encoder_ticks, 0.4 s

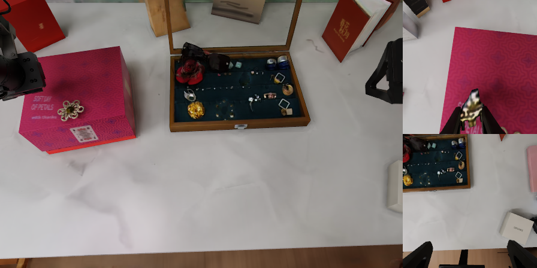R joints -13 77 98 -84 -5 -12, 275 -272 305, 44 0 -90, 0 -100 0, 92. L joints 16 95 74 -36 -1 -3, 408 358 152, 52 18 -83, 33 -94 0, 25. Camera 56 -2 559, 49 1 -87, 1 -100 0
1904,2921,3160,1088,1987,1917,92,2233,3125,2894,1641,2037,2016,25

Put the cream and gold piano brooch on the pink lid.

1904,2921,3160,1088,1987,1917,92,2241,3141,2885,1629,2049,2028,23
